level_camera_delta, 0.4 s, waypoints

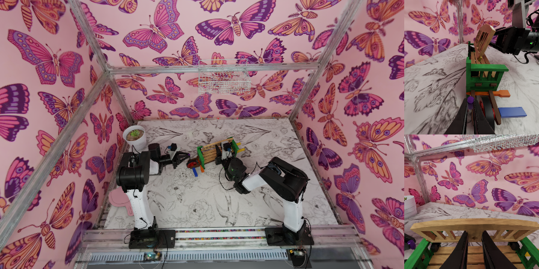R 78 733 527, -33 -4 94, 94 1 33, 24. L -96 803 513, 95 13 30, 31 -2 -95, 11. Camera 887, -1 77 64, 100 2 0

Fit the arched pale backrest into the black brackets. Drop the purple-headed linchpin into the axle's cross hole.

R500500500500500500476 L500503500500500500489
